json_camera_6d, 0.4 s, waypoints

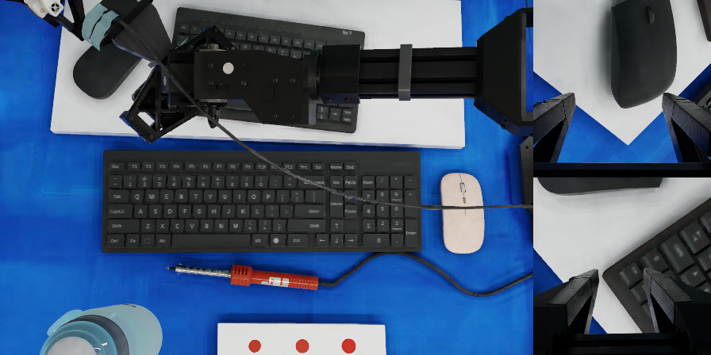R -131 -116 727, -39 -10 92, 64 -74 19, 32. L -257 -200 725, 36 46 81, 72 41 -56, 61. Camera 764, 5 -20 -98
{"right": {"position": [-0.131, -0.116, 0.727], "rotation": [-0.661, -0.663, -0.351, 0.641, -0.742, 0.194], "gripper": 0.032}, "left": {"position": [-0.257, -0.200, 0.725], "rotation": [0.590, -0.786, 0.184, 0.722, 0.411, -0.557], "gripper": 0.061}}

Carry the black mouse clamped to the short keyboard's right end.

{"right": {"position": [-0.163, -0.126, 0.717], "rotation": [-0.651, -0.623, -0.434, 0.609, -0.770, 0.191], "gripper": 0.032}, "left": {"position": [-0.257, -0.200, 0.725], "rotation": [0.589, -0.787, 0.183, 0.722, 0.411, -0.556], "gripper": 0.062}}
